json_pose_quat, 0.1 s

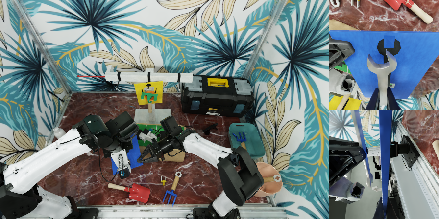R 170 18 218, -49 86 -14, 3 -14 -99, 4. L 207 83 246, 29 -9 -95, -29 94 -18, 13. Camera -108 -64 896, 62 -2 -78, 0 -100 2
{"right": {"position": [0.170, 0.018, 0.218], "rotation": [0.630, -0.734, -0.176, 0.182], "gripper": 0.004}, "left": {"position": [0.207, 0.083, 0.246], "rotation": [0.135, -0.158, 0.976, -0.070], "gripper": 0.013}}

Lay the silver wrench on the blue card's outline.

{"right": {"gripper": 0.000}, "left": {"position": [0.199, 0.087, 0.236], "rotation": [0.127, -0.152, 0.978, -0.069], "gripper": 0.000}}
